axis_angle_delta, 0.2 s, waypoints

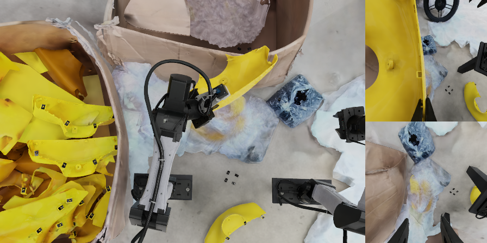R 237 -297 527, 22 9 -97, -95 -20 -23, 39. L 267 106 588, 28 -70 -66, -90 -43 8, 2. Camera 58 195 1504, 17 1 -99, 3 -100 0

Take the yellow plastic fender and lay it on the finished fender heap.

right position: 0.0 0.0 0.0; rotation: -1.00 -0.03 0.08 0.1; gripper: 4.0
left position: 0.7 3.5 2.1; rotation: -0.06 -0.11 0.99 8.4; gripper: 0.0
